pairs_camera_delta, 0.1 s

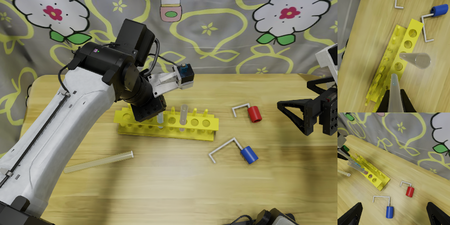R 262 -34 494, -52 -28 81, 81 -46 37, 95. L -21 -17 594, 38 24 89, 32 87 -38, 17. Camera 712, 0 -39 -92

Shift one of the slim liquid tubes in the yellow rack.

R: position x=+0 y=+0 z=+0 rotation rx=-0.1 ry=+0.0 rz=+0.1 | L: position x=+1 y=+1 z=+4 rotation rx=+0.9 ry=+0.3 rz=-0.6 grip=-17
